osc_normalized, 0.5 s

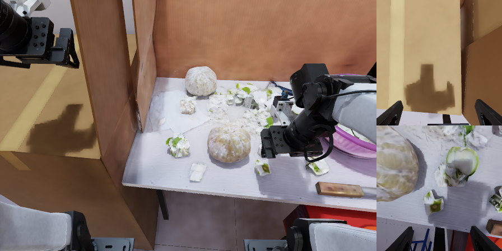R 220 -223 105, 20 5 -98, 8 -100 -4, 75. L 279 272 323, 48 0 -88, 0 -100 -1, 95. Camera -83 -1 568, 64 1 -76, 1 -100 0

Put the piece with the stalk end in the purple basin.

[-0.048, 0.103, -0.147, 0.000, -0.001, -0.005, -0.60, 0.000, 0.000, 0.000, 0.000, 0.000, 0.000, -1.00]
